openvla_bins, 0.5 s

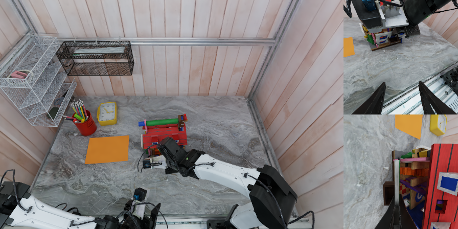R -26 189 827, -33 11 94, -9 -99 8, 6. L -80 325 693, 42 -26 87, 90 23 -37, 66. Camera 877, 0 -64 -77

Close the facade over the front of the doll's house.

129 134 128 135 128 127 0 128 128 128 128 128 128 180
